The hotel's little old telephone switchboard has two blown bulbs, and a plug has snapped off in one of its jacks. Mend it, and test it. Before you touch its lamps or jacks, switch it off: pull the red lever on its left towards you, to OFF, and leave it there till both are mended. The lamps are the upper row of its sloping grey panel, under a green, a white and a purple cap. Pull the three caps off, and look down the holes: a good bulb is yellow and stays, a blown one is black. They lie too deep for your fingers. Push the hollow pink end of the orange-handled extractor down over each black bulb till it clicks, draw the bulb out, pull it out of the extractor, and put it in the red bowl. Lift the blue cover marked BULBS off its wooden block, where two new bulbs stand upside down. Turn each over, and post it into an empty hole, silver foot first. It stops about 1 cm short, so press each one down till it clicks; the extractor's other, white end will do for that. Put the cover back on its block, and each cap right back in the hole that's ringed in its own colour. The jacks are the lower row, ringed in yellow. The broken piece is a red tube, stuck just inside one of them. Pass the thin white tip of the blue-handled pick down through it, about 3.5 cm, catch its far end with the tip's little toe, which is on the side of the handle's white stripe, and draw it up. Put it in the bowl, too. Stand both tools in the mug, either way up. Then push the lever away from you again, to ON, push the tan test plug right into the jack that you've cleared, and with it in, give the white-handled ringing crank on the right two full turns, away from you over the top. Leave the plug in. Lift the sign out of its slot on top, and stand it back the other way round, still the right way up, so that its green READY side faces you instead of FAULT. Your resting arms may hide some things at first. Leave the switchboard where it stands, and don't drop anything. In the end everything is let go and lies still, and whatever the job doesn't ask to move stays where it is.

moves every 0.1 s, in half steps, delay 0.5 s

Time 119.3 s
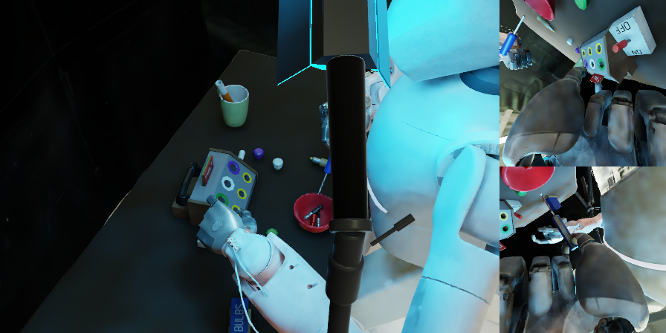C547 R547699454476544414595528487013e634645531 L491713419512571569405487529035e551669308

R439484580506526485490
R439484580506524485490
R439484580506524485490 L518512503498508500500
R438484578506524485490 L536526505494516497500
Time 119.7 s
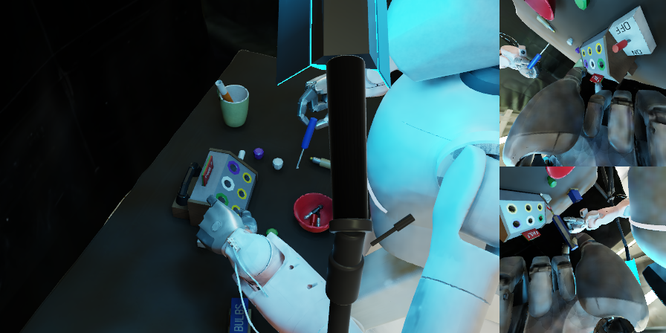C547 R533696472465552422594517470013e637642531 L491713419512571569405487529035e551669308

R437484579504524484490 L542530506493518495500
R440484578504526484490 L539528508494518497500
R440484578506526485490 L539528508494518497505
R438484578506524485490 L539528508495518495505
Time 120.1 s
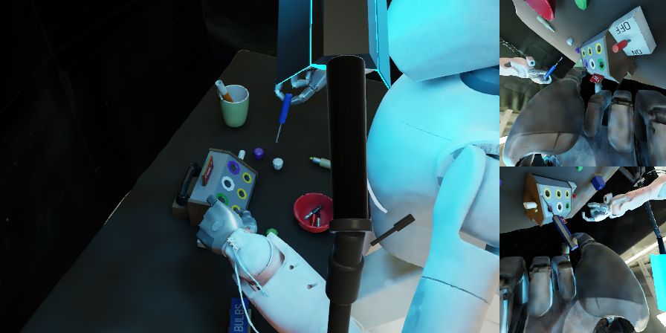C547 R520693491458560432587507452013e635641532 L493714419513571569406487532035e551669308

R438482576506524485490 L539528508494518497500
R438482576506524485490 L539528508494518497500
R438484578506524485490 L539528508495520495505
R438484576506524485490 L539528508492520497500
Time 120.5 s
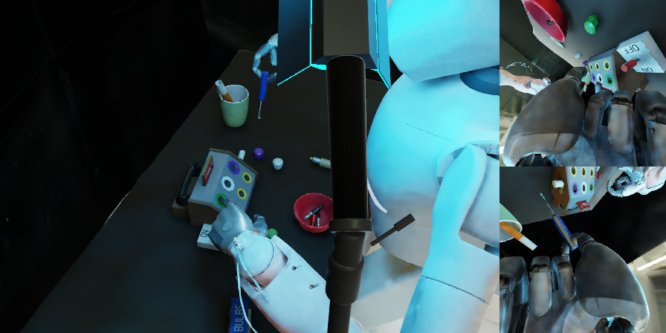C547 R506690509453568444576500435013e628641532 L502720421525574562411492545035e551670309

R456502550504518488490 L525534506494512499500
R474522526501510494490 L514540502498506498500
R490518513 L506522501
R498504500 L502504502
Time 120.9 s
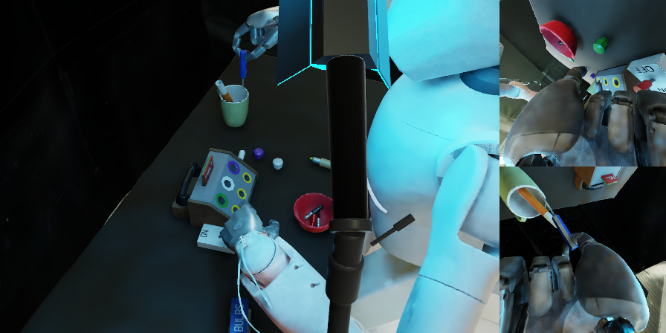C547 R493686527452577457562494422013e617641532 L511727422536576554419497558038e550672311

hold
hold
hold
R499522496502502500490 L498520500
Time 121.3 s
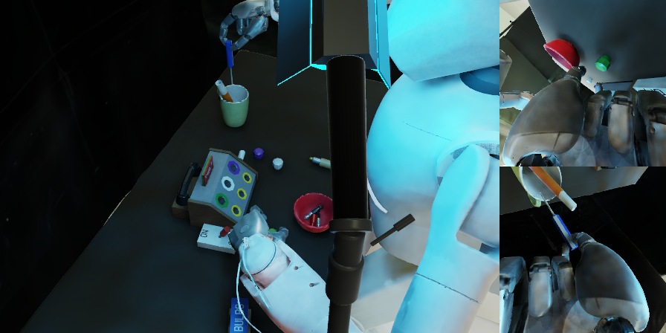C547 R487688535453580463554493416013e608641531 L515733423540577550422500563040e550675314

R497544491506504501490 L496540499
R499556492 L500538500
R503558494 L502528500
R503560496 L500514500500500500468
R503560496 L500504500500500500468
R503552496 L500500500500500500489
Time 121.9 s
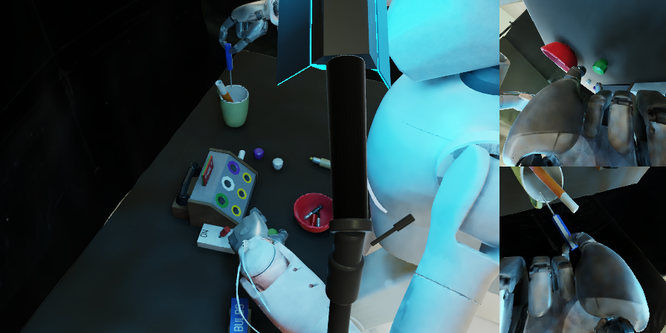C547 R486693534452581465552495415013e608642531 L515738423540577550422500563040e550676315

R503544496 L500500500500500500489
R500532498 L500476500500500500489
R500526498e490498498 L500450500
R500512498500498500516e492494499 L498470498
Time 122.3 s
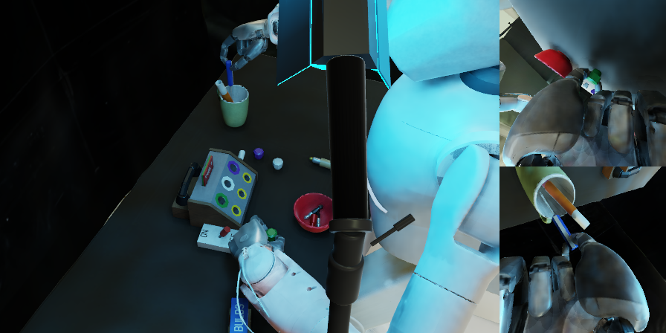C547 R487706533452581466552495415013e606646530 L515741423540577550422500563023e550678316

R498500500500498502516 L500496498
R500500502500500500510
hold
hold
